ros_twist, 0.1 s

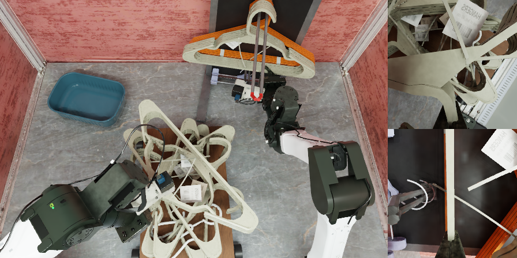R 585 -219 169, 99 9 -7, 7 -1 100, 4. L 148 107 238, 20 -36 -91, -84 -53 3, 7. Camera 10 7 913, 45 -1 -89, -1 -100 1

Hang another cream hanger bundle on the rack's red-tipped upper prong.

right_twist: {linear: {x: 0.000, y: -0.008, z: -0.050}, angular: {x: -0.03, y: 0.03, z: 0.00}}
right_gripper: {position: 0.000}
left_twist: {linear: {x: 0.000, y: -0.019, z: 0.089}, angular: {x: -0.23, y: 0.05, z: 0.16}}
left_gripper: {position: 0.000}
